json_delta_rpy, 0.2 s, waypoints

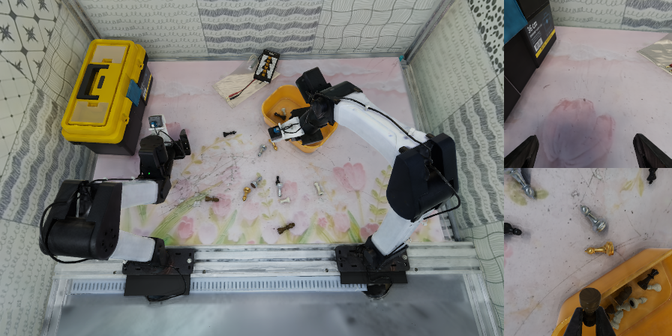R 348 -97 105, 10 30 -95, 94 29 19, 10. L 378 293 76, 89 7 -44, 8 -100 0, 84. Camera -36 24 838, 36 1 -93, -1 -100 -2

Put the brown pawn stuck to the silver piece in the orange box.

{"right": {"position": {"x": 53.4, "y": 5.8, "z": 11.5}, "rotation": {"roll": 6.2, "pitch": -5.3, "yaw": -14.7}, "grip": 0.00}, "left": {"position": {"x": 0.1, "y": 0.0, "z": 0.1}}}
